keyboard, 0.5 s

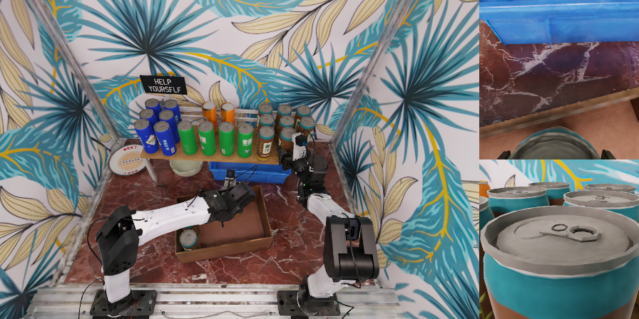R 187 632 583, -37 0 93, 93 -1 37, 58. L -21 761 425, 5 74 67, 100 1 -8, 56. Camera 896, 1 78 63, 100 -2 0

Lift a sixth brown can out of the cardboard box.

R> d7 s20 z11 L> r22 k1 j1 x13
